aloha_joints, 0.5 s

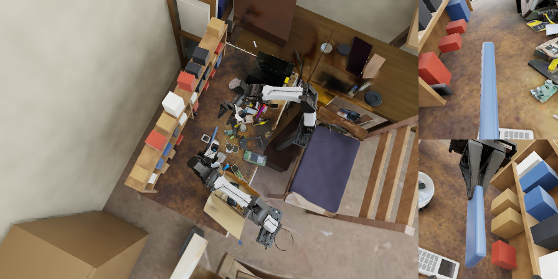R joints 8 114 91 -16 -60 -78, 473 -93 226, 25 91 -31, 77 1 64, 67. L joints -13 124 98 -18 57 56, 488 50 183, 20 -91 -37, -95 -9 -29, 12. Camera 386 287 1325, 10 -22 -97, -91 -41 0
[-0.225, 2.156, 1.718, -0.314, 0.995, 0.979, 0.13, 0.142, 1.997, 1.589, -0.287, -1.052, -1.365, 0.70]

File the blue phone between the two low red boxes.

[-0.233, 2.081, 1.633, -0.195, 0.971, 1.194, 0.00, 0.215, 2.118, 1.615, -0.168, -0.977, -1.221, 0.70]
